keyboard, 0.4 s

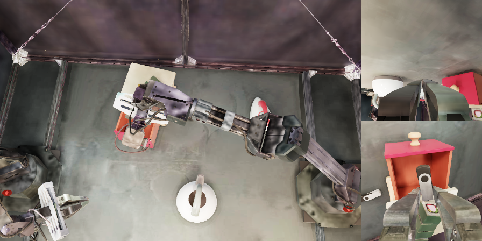R -128 889 336, -27 96 7, -93 -28 23, 18. L -278 957 105, 63 71 31, -45 0 89, 0. Camera 1037, 0 94 34, 100 0 0

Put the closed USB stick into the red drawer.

R> f1 w1 x13
